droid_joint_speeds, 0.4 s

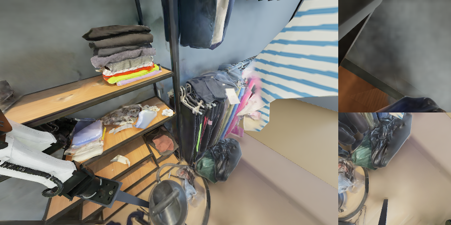R joints -13 76 98 -84 -6 -12, 271 -445 599, 47 0 -88, 1 -100 1, 94. L joints 64 88 22 47 17 -33, 214 724 400, 66 69 -31, 70 -40 59, 89. Camera -4 25 768, 71 23 -67, 21 -97 -11

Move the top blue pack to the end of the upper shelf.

[0.00, 0.00, 0.00, 0.00, 0.00, 0.00, 0.00, -0.06, -0.02, -0.01, 0.01, -0.08, -0.18, 0.04]
